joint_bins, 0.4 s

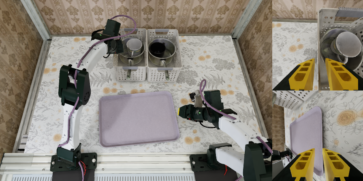R joints 4 63 21 -17 -35 21, 213 -180 56, 34 62 -71, 6 -76 -64, 19. L joints -22 129 116 -42 -6 -18, 549 139 123, 56 -7 -82, 0 -100 9, 25. Camera -161 28 956, 48 0 -88, 0 -100 0

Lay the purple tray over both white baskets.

129 140 121 147 129 129 54 128 126 165 96 129 128 71
